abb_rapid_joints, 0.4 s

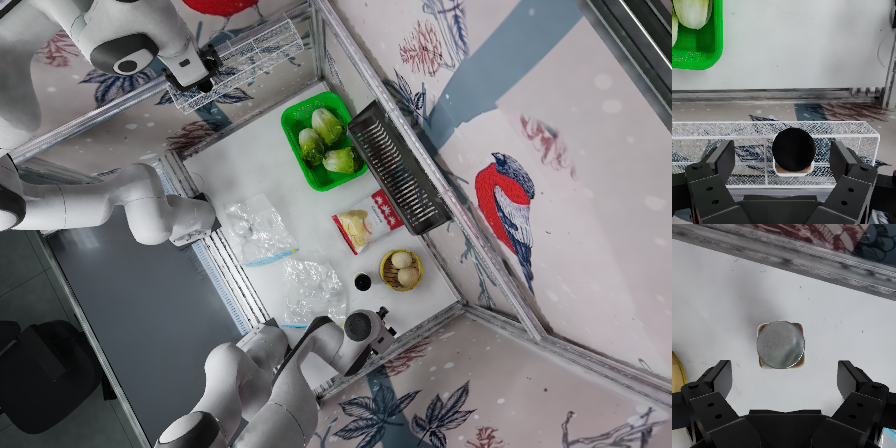R joints 13 -10 -25 -156 -45 148 55, 408 -413 143, 10 -32 -94, -96 -28 -1, 78. L joints -13 -36 22 -124 23 91 50, 355 465 463, -1 17 -99, -100 1 1, 70. Camera 430 -113 1177, 4 8 -100, 86 -51 0
T_ROB_R: MoveAbsJ [12.9,-10.5,-24.8,-155.9,-44.6,148.5,55.4], vmax, fine, tool0;
T_ROB_R: g_MoveTo 77.8;
T_ROB_L: MoveAbsJ [-13.2,-35.7,22.0,-124.4,22.6,90.9,50.5], vmax, fine, tool0;
T_ROB_L: g_MoveTo 70.0;

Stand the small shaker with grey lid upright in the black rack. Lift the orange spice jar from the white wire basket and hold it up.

T_ROB_R: MoveAbsJ [13.0,-9.8,-24.8,-155.4,-44.4,148.3,55.3], vmax, fine, tool0;
T_ROB_R: g_MoveTo 78.0;
T_ROB_L: MoveAbsJ [-11.0,-37.4,25.8,-127.4,26.4,94.5,53.8], vmax, fine, tool0;
T_ROB_L: g_MoveTo 70.1;
